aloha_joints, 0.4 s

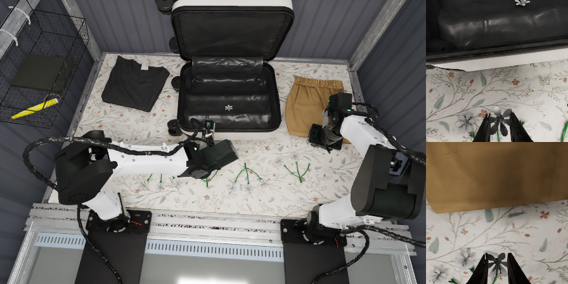R joints -6 87 51 -40 1 6, 296 -341 64, 24 -3 -97, -22 -97 -2, 21. L joints -65 93 53 -29 -35 -55, 231 39 88, 65 -3 -76, -6 -100 -1, 22. Camera -144 1 862, 47 2 -88, 6 -100 0
[-1.133, 1.628, 0.932, -0.499, -0.607, -0.953, 0.23, -0.110, 1.521, 0.889, -0.695, 0.010, 0.112, 0.23]

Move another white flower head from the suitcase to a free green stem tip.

[-1.166, 1.696, 0.842, -0.365, -0.689, -1.019, 0.20, -0.096, 1.474, 0.767, -0.630, 0.042, 0.154, 0.20]
